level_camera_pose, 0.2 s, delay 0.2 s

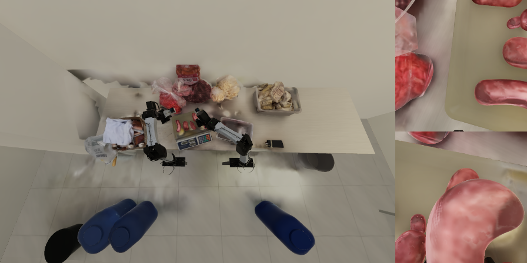R -20 914 386, -41 77 48, 83 11 54, 40. L -252 850 392, 43 82 37, 40 19 -90, 0. Camera 1085, -3 96 29, 100 3 0
R495729347459577548583511554040 L437713348543582537540519410000

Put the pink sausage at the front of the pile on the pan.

R499727353487579560599512506035
